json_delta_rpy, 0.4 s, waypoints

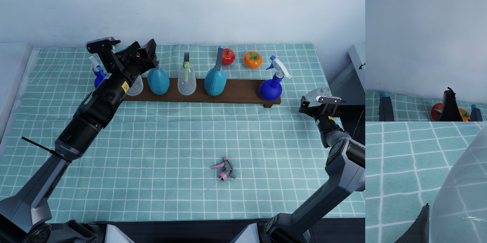R 487 -551 45, 89 -18 -42, -19 -98 2, 83. L 445 83 418, 93 -35 -14, -27 -87 42, 46. Camera 22 -18 857, 43 1 -90, -1 -100 -2

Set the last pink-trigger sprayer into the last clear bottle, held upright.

{"right": {"position": {"x": 3.4, "y": 1.9, "z": -0.1}, "rotation": {"roll": 0.7, "pitch": -1.6, "yaw": 0.5}, "grip": 0.43}, "left": {"position": {"x": -25.8, "y": -43.3, "z": -16.9}, "rotation": {"roll": -0.3, "pitch": 7.4, "yaw": -3.7}, "grip": 0.45}}
